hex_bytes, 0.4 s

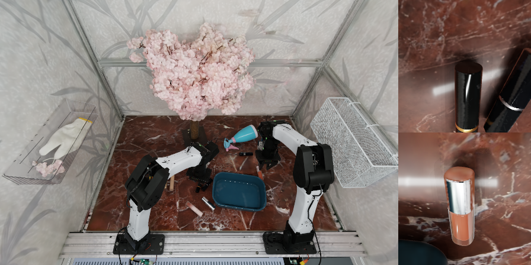R 316 807 434, 0 97 -25, 100 0 0, 31. L -5 831 376, -2 100 -2, 94 1 -34, 29. Camera 889, 0 77 63, 100 0 0

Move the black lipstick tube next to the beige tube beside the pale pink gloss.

80980081880D7F380FADC7F57FF90F7FB80B800B13
